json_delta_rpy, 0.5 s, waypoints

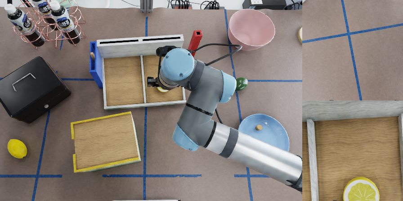R 539 -79 71, 23 2 -97, 0 -100 -2, 77. L 453 802 247, 2 -6 -100, -20 -98 5, 88. Camera 229 -12 786, 33 -2 -95, -1 -100 2

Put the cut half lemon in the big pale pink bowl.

{"right": {"position": {"x": 9.7, "y": -0.4, "z": -23.7}, "rotation": {"roll": 0.2, "pitch": -0.1, "yaw": -0.5}, "grip": 0.43}}
